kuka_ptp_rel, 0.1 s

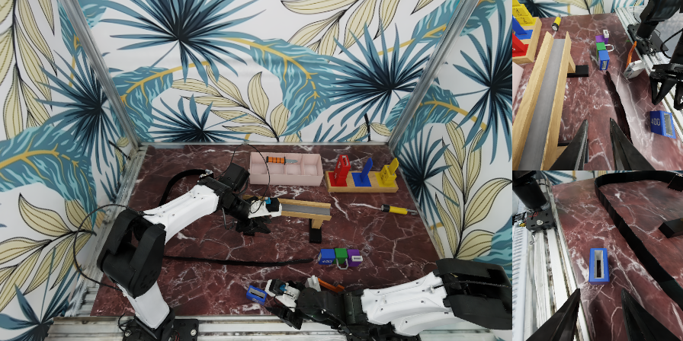R joints 82 73 13 22 14 8, 76 -6 49, 32 74 -60, 92 -39 1, 52. L joints -31 98 70 -39 43 58, 261 11 136, -13 -73 -67, -99 16 1, 29. Camera -116 55 865, 63 -1 -77, -1 -100 1

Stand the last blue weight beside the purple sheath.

R: PTP_REL {A1 -0.27, A2 2.25, A3 0.24, A4 2.30, A5 -0.29, A6 -0.12}
R: GRIP(51.5)
L: GRIP(29.6)
